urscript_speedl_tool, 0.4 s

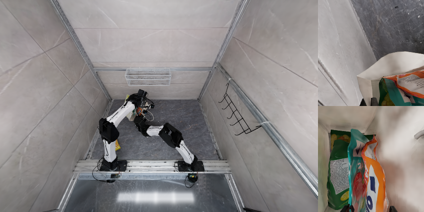R -197 762 530, -28 20 94, 80 59 11, 37. L -151 669 613, 1 73 68, -38 64 -67, 3. Camera 906, 0 77 64, 100 0 0

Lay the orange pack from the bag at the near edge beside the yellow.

speedl(in_tool([-0.002, 0.003, 0.011, 0.00, 0.01, -0.01]), a=5) # right
rq_move(255) # right
speedl(in_tool([0.000, 0.000, 0.000, 0.00, 0.00, 0.01]), a=5) # left
rq_move(255) # left
